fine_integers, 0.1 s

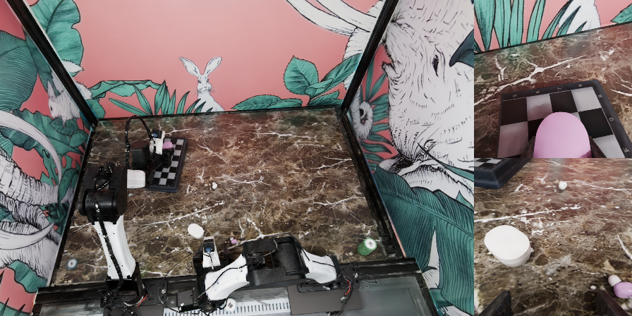R 119 59 29, 91 3 -41, 4 -100 1, 73. L 525 231 54, 83 -31 -47, -34 -94 3, 40. Camera -166 -9 986, 56 -4 -83, -7 -100 -1
11926,5909,2908,-26307,-610,-16971,7306,52481,23089,5418,24996,-4108,14889,4044

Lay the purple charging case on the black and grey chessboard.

11924,5934,2922,-26299,-594,-16965,7374,53022,23396,5192,24966,-3999,15556,3359
